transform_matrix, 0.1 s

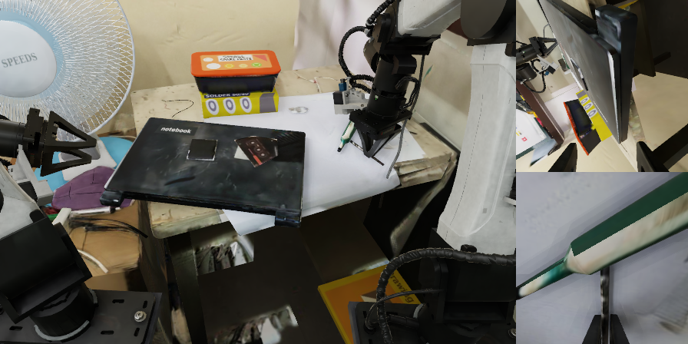R 356 -216 13, -1 0 -100, 59 -81 -1, 7. L 264 302 58, 31 -85 -42, 17 48 -86, 47. Camera -196 0 439, 74 1 -67, 3 -100 3
right matrix: 0.809 0.587 -0.014 0.356 0.587 -0.809 0.000 -0.216 -0.011 -0.008 -1.000 0.013; gripper: 0.007
left matrix: -0.935 0.167 0.314 0.264 -0.200 0.483 -0.852 0.302 -0.294 -0.859 -0.418 0.058; gripper: 0.047

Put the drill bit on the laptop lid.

right matrix: 0.810 0.587 -0.013 0.357 0.587 -0.810 -0.001 -0.216 -0.011 -0.007 -1.000 0.013; gripper: 0.000
left matrix: -0.935 0.167 0.313 0.264 -0.199 0.484 -0.852 0.302 -0.294 -0.859 -0.420 0.058
